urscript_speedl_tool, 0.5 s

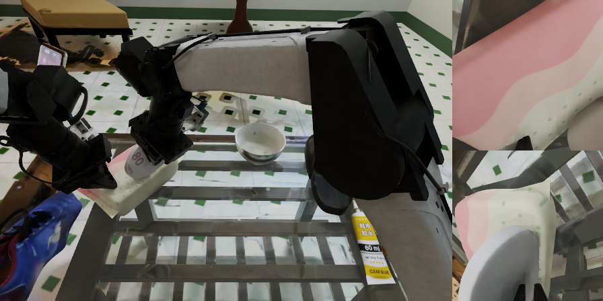R -130 398 391, -31 93 18, 72 36 -60, 9. L -209 422 347, 34 92 18, 86 -39 34, 0. Camera 480, 2 69 73, 100 -3 0

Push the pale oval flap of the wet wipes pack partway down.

speedl(in_tool([0.002, -0.003, 0.034, -0.09, 0.00, 0.00]), a=5) # right
rq_move(233) # right
speedl(in_tool([0.001, -0.001, 0.000, 0.00, 0.01, 0.00]), a=5) # left
rq_move(254) # left
